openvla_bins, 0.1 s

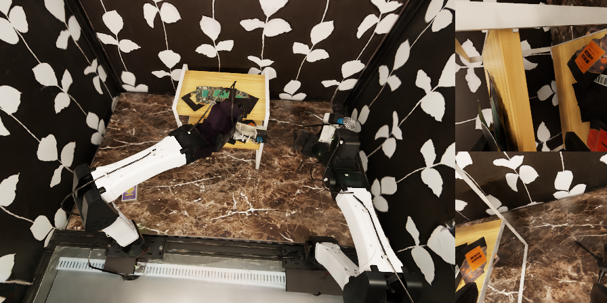R 267 -54 777, -18 -54 82, 93 19 33, 94. L 32 -112 734, 37 -46 80, -17 82 55, 56. Camera 890, 1 -52 -85

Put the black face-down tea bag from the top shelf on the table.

128 128 128 128 128 128 255 128 130 124 128 128 128 126
